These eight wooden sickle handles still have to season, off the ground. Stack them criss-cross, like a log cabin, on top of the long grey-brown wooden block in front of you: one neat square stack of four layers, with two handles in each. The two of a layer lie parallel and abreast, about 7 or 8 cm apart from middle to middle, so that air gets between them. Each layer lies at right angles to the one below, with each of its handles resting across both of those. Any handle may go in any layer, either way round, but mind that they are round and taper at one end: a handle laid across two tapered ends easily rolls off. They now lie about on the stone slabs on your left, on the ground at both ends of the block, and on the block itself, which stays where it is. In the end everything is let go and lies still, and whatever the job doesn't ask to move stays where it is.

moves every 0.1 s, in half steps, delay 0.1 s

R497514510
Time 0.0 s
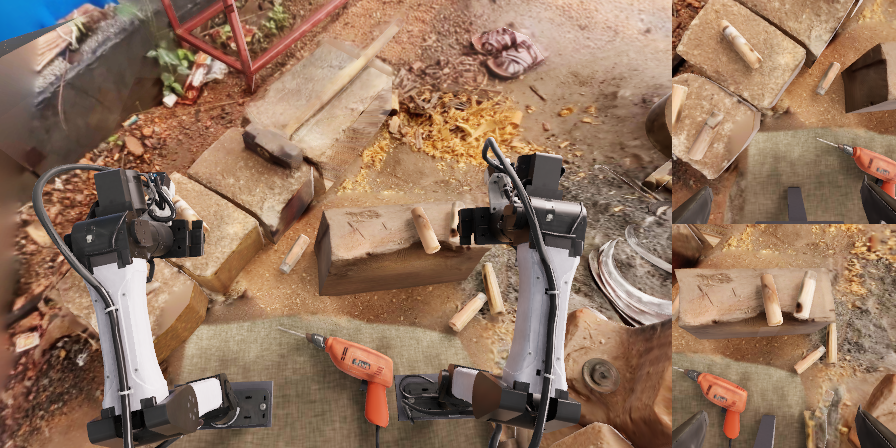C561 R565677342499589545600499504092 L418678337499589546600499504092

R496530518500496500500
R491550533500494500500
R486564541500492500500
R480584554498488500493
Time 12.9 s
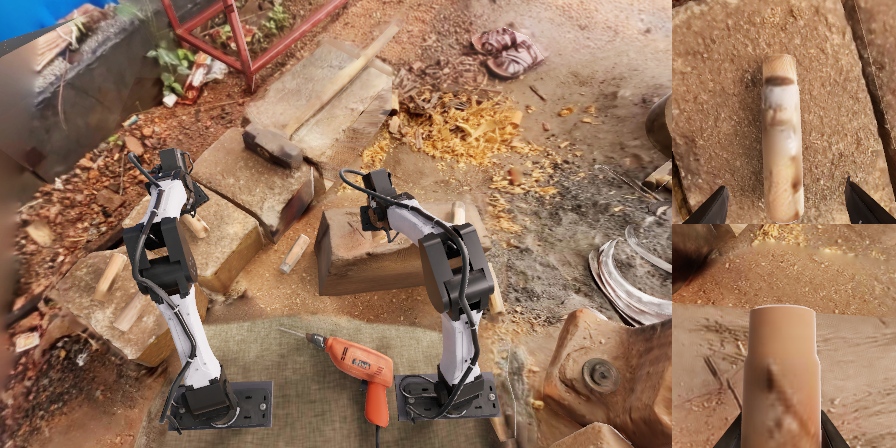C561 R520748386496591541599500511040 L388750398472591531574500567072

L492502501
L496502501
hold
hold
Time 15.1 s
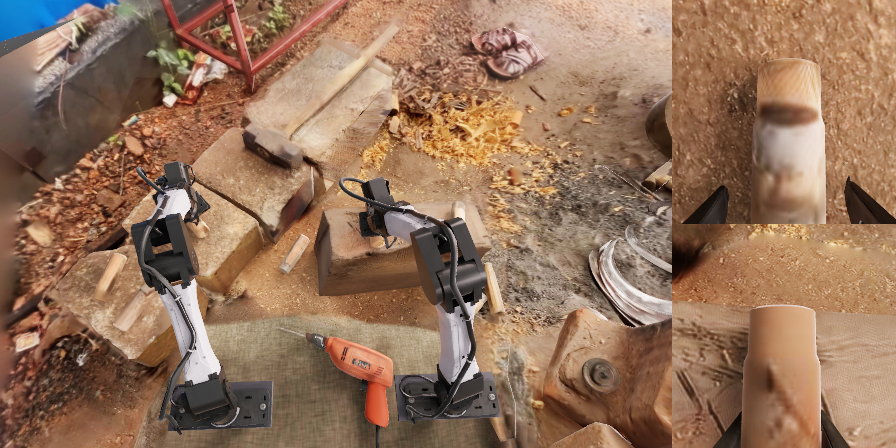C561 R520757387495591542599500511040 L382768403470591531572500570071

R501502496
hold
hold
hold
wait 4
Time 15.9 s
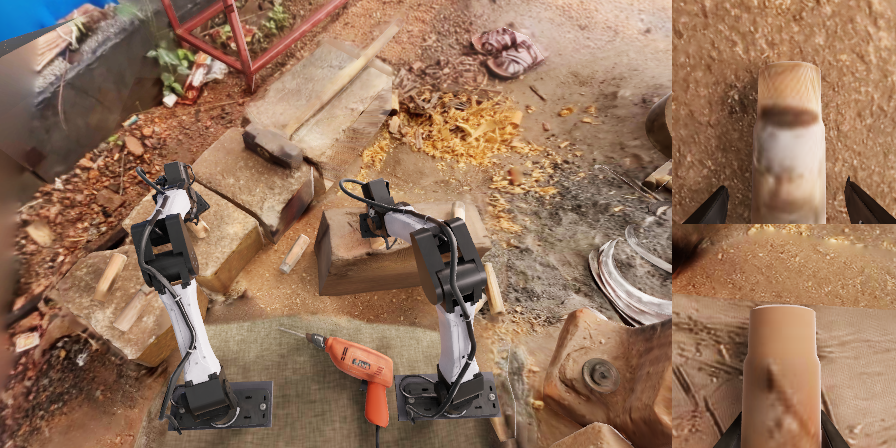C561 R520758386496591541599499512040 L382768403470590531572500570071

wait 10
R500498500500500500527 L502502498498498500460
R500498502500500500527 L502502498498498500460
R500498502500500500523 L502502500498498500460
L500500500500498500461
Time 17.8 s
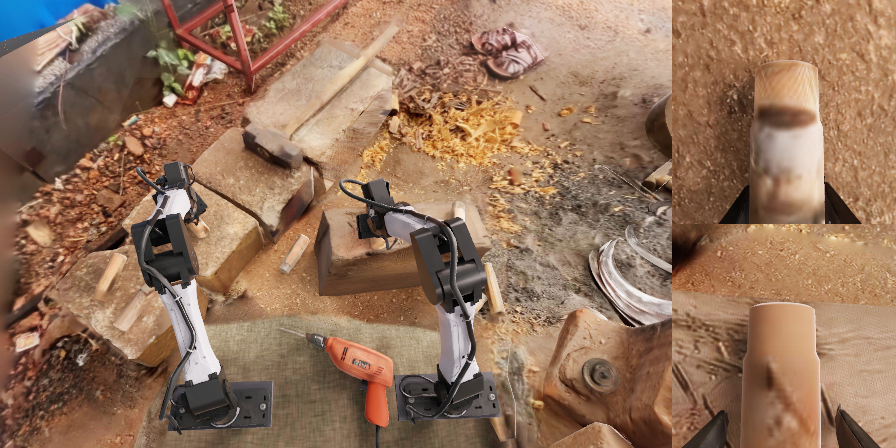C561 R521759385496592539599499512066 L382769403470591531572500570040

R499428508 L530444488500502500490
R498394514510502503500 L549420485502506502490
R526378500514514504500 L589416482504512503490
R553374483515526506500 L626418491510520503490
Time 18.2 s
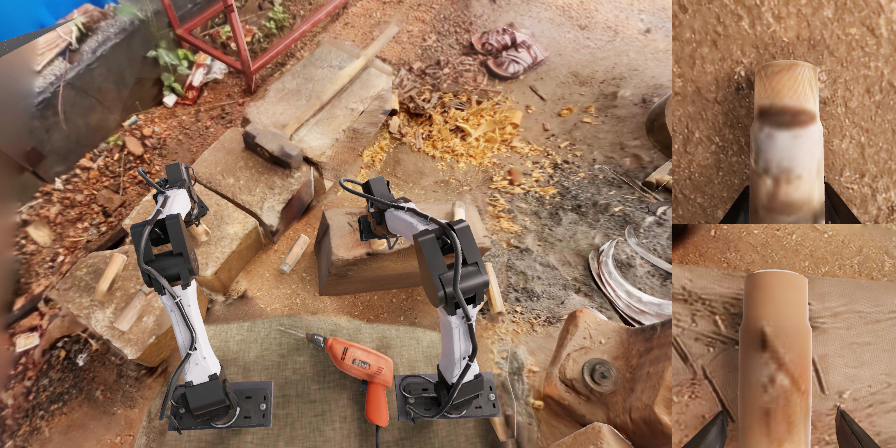C561 R522754382498594534599498512066 L386767398472592526572502569040

R589422452510542503500 L652420497512524504490
R624478422502554502500 L660424496514526502490
R641522402492560499500 L657428491514524502490
R639530402494562499500 L653428489514522502490
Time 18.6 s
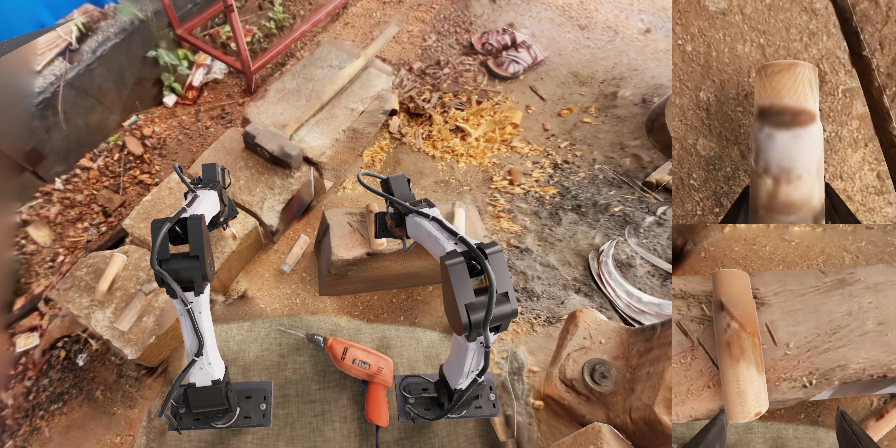C561 R537744371503594535600499492066 L414763394477593529583503556040

R634520408498562500500 L651430489514520502490
R632516409500562500500 L653432487516520502490
R632522409500560500500 L654434485514520500490
R630530407500558500500 L652434481512520500490
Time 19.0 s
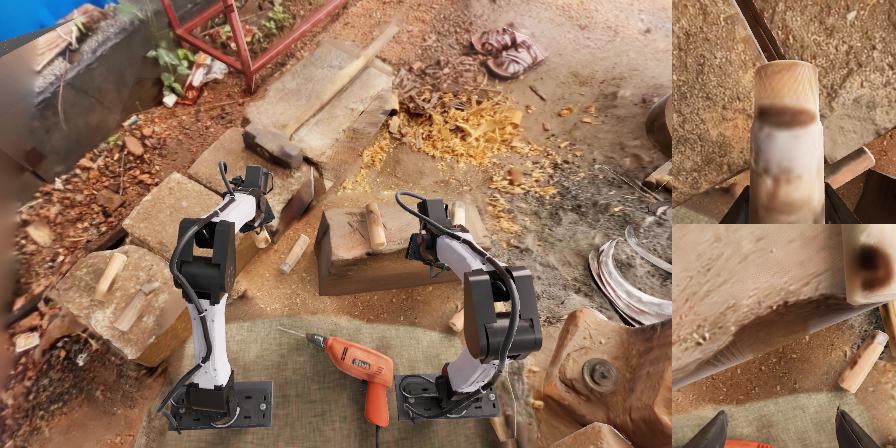C561 R556748356511595529594499466066 L437760392481592533589503545040

R626550410498556502500 L652434481512520500490
R619564414498552502500 L653432487514520498490
R603590423498544502500 L656424495517520496490
R589612429494536503500 L659422502519520495490
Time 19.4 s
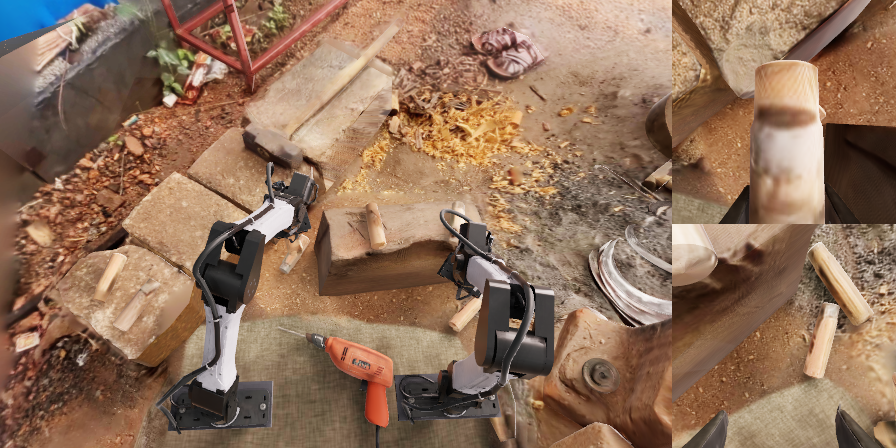C561 R580757343520594526577501437066 L466757385485593534596504529040

R563630440489526505500 L649434501517520496490
R544632447489516507500 L640452495512518498490
R525614463491508505500 L614472492508514499490
R514600470491504505500 L596480491506512499490
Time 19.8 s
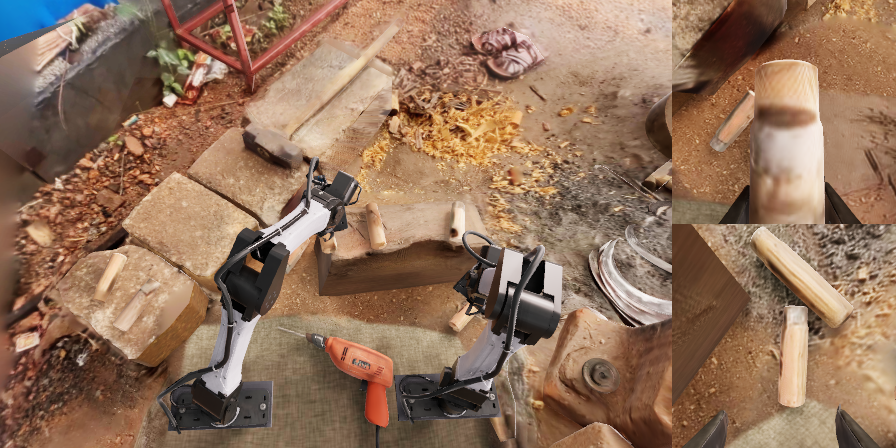C561 R590776338522595522569500428066 L488750383491591539598502518040

R505574477494502503500 L571478498506508499490
R504554482495502503500 L556472502508506497490
R505528491 L536474505508502497490
R507512495 L520476505506500499490
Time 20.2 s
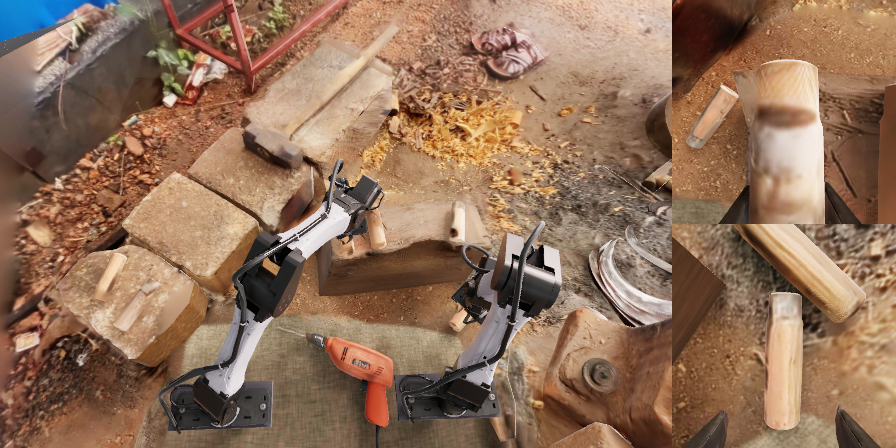C561 R590788335520596518569499427066 L499749382494592540599502512040

R508502501 L511480506506500499490
R508502501 L509482505506500499490
R508500501 L509480507506500499490
R508502501 L509482505506500499490
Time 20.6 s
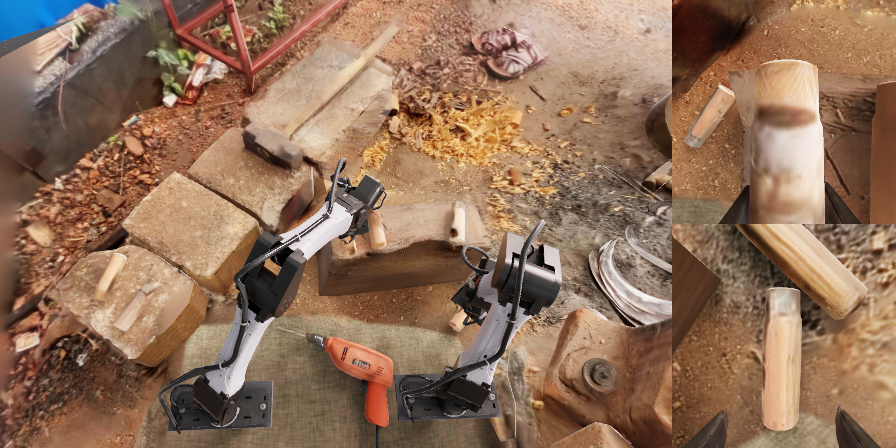C561 R590789335520596518569499427066 L499749381493592540599502512040

R504502499 L509482505506500499490
L508486503
L506488503
L503490505
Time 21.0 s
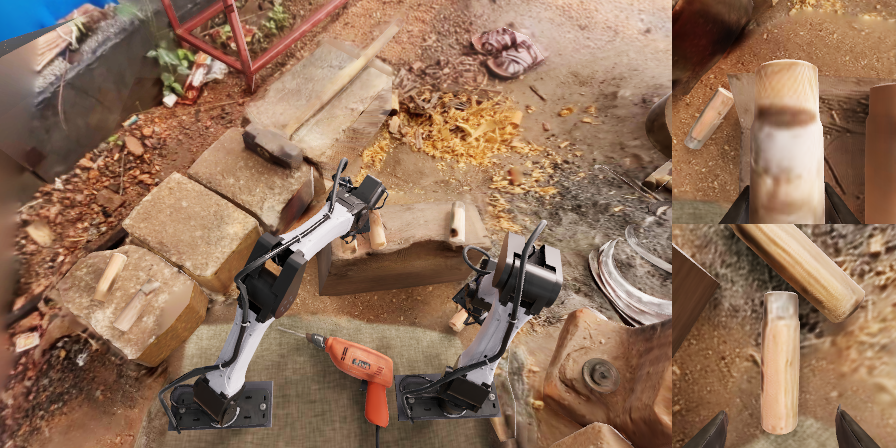C561 R591789335521596518568500427066 L500748382493591541599502512040

L502492502
L502492502
L502492502
L502492502
L502492502
L502492502
L502492500
L502492500
L502492500
L502494500
L502494500
L502494500
L502494500
L500494502
L500494502
R501520504 L504508503
R505540509500502500500 L507524505
R507562511 L509538505
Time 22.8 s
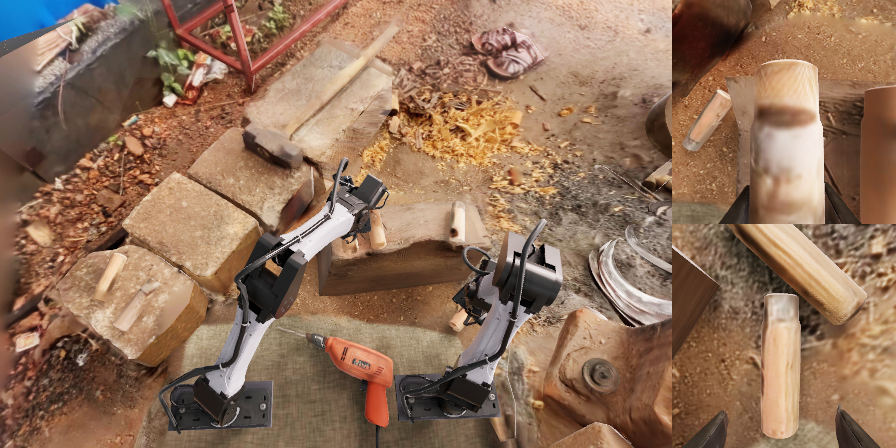C561 R591792335520596518568499427066 L501748383494590543599500512040

R512568518500504500500 L506552499
R514562518 L501562494494500503490
R512556514 L495572491491500505490
R511542512 L490578486489500509490
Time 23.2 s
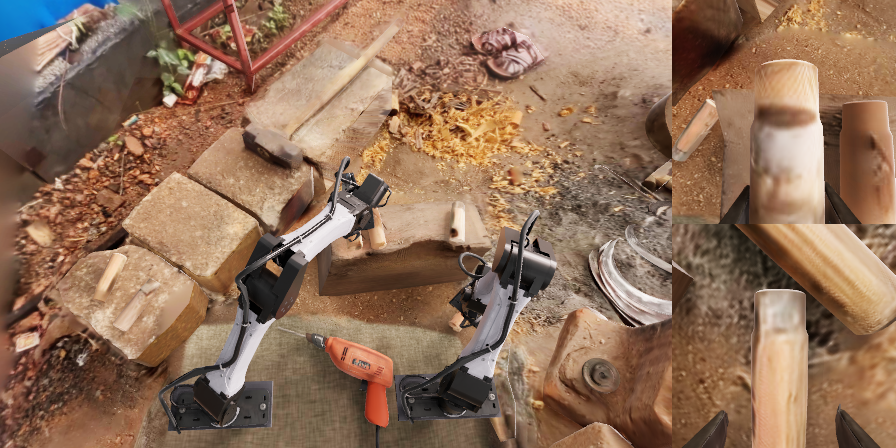C561 R592802336520596518568499426066 L504747385498588547599496512040

R509532511 L486584482486500510490
R509520511 L483584479486500510490
R509512511 L483578477486500510490
R507504509 L481576475484500512490
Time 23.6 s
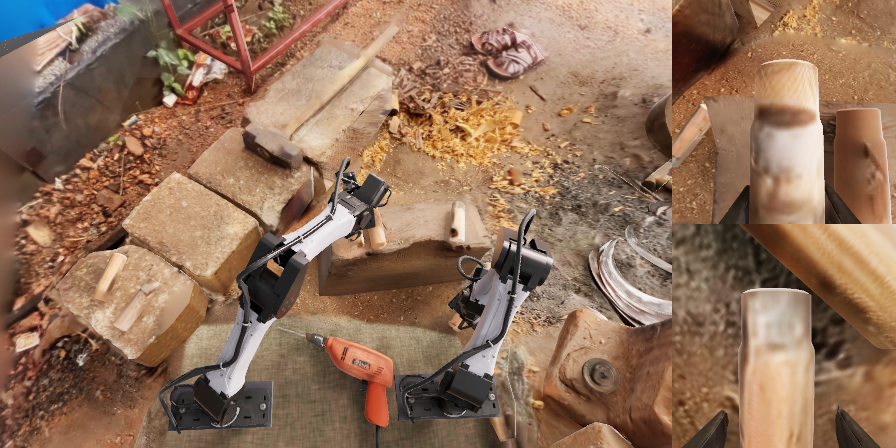C561 R593808336520596517567499426066 L504748386499588548599495512040

R505502509 L481574475484500512490
R505500509 L481574475484500512490
R505500509 L483566477486500510490
R505498509 L486544484491500507490
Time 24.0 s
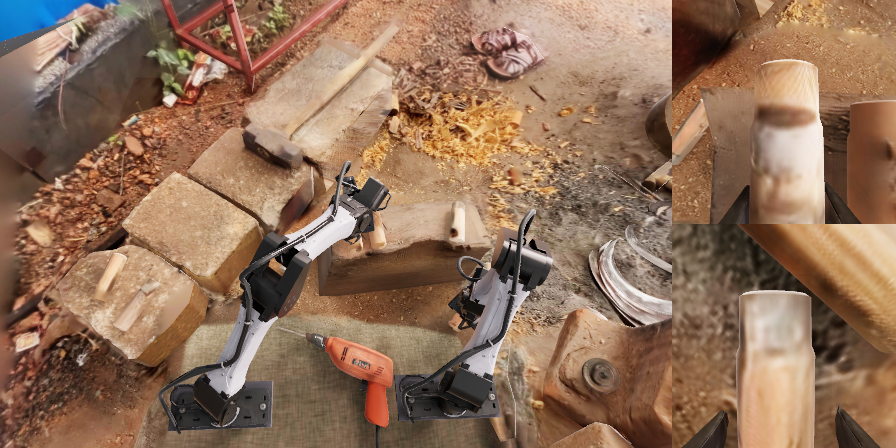C561 R593809337520596517567499426066 L503755384495590544599499512040

R505498509 L495516493
R503500506
hold
hold
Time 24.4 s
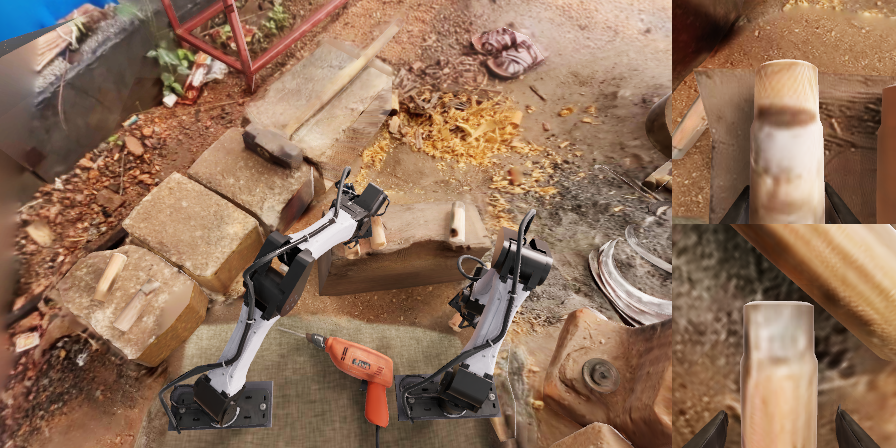C561 R593808338521596518567500426066 L502757383494590543599501512040

hold
hold
R500500498500500500460 L500498500500500500527
R500500498500500500460 L500498500500500500527
R500500498500500500460 L500498500500500500523
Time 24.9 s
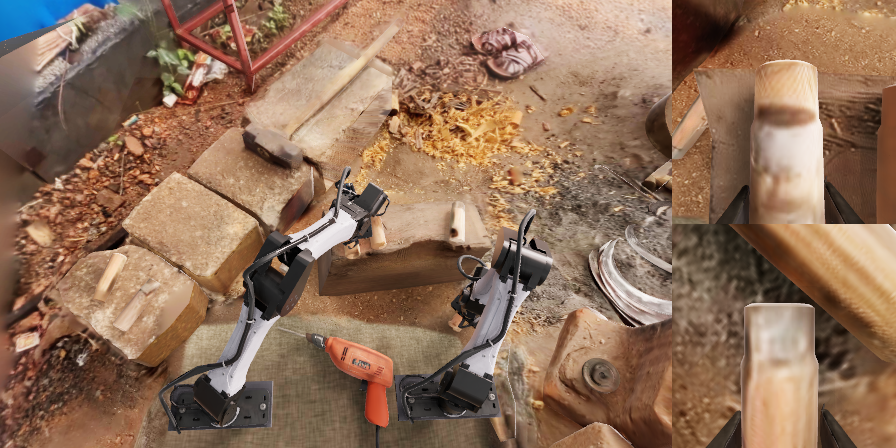C561 R593808338521596518567500426043 L502757383494590543599501512054

R500500498498500500461
R500500498498502500461
R500498498500502500461
R498482498 L500482500
R497464495 L500464500
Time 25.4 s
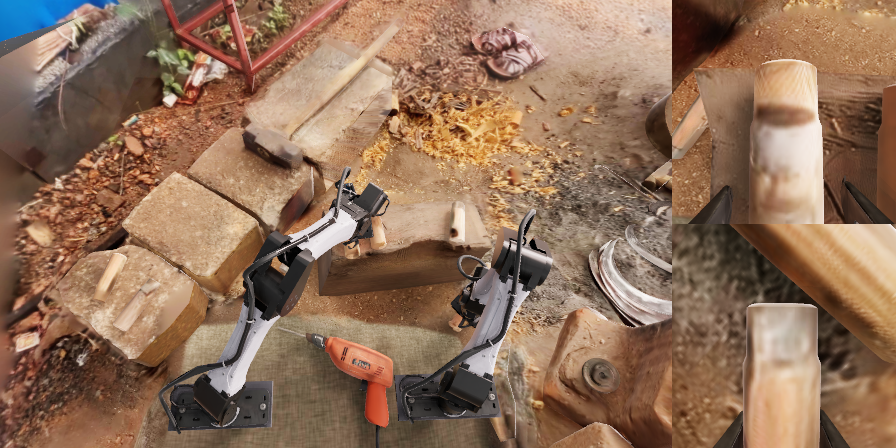C561 R593809338520596518567500426040 L502757382493591542599502512066

R491432493 L501432504
R488402496 L506398513507502495500
R483372508507504495490 L480380513516512490500
R474358513507504495490 L451372507524524489500
